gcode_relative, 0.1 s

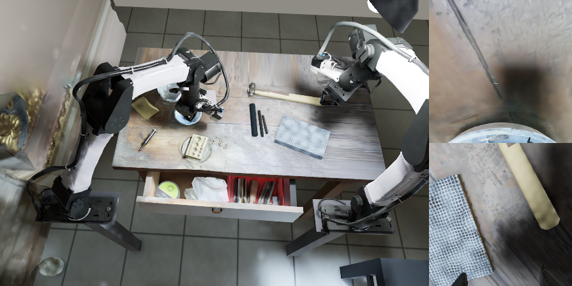R 340 -324 135, 17 23 -96, 78 -63 -1, 50. L 326 95 28, -2 2 -100, -92 38 3, 33. Camera -214 8 886, 45 1 -89, 3 -100 1

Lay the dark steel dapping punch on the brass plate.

T1 G91 G1 X0.0 Y0.0 Z0.0 A0.0 B0.0 C0.0 S49.9
T2 G91 G1 X-0.3 Y0.9 Z7.1 A0.1 B0.1 C0.0 S31.9
